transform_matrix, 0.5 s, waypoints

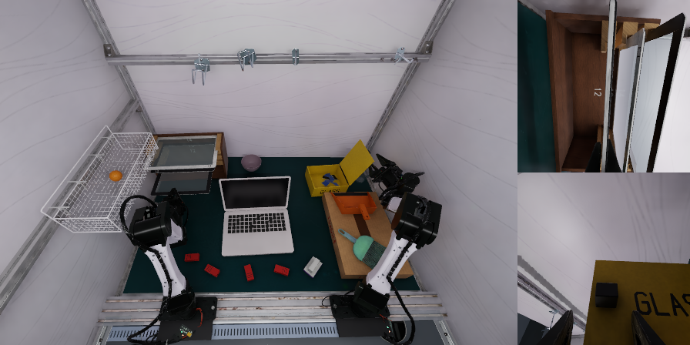R 534 -478 215, 94 31 12, 2 31 -95, 49. L 450 440 110, 97 25 1, -2 4 100, 5. Camera -134 52 890, 66 0 -75, -1 -100 0
right matrix: 0.328 0.020 0.944 0.534 -0.901 0.308 0.307 -0.478 -0.285 -0.951 0.120 0.215; gripper: 0.049
left matrix: -0.246 -0.016 0.969 0.450 0.968 0.040 0.246 0.440 -0.042 0.999 0.006 0.110; gripper: 0.005

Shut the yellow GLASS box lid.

right matrix: 0.320 0.012 0.947 0.540 -0.900 0.317 0.300 -0.477 -0.297 -0.948 0.112 0.211; gripper: 0.050
left matrix: -0.245 -0.001 0.970 0.450 0.969 0.044 0.245 0.440 -0.043 0.999 -0.010 0.110; gripper: 0.000
